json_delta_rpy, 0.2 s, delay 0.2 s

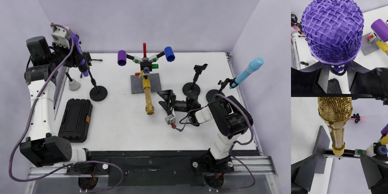R 328 -59 117, 23 96 -18, 10 16 98, 88. L 404 310 374, 87 -34 -36, -35 -94 2, 34. Camera -157 12 948, 51 1 -86, -1 -100 -1

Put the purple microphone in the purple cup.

{"left": {"position": {"x": 1.4, "y": 2.7, "z": 0.0}, "rotation": {"roll": -0.2, "pitch": 0.2, "yaw": -5.4}, "grip": 0.00}}
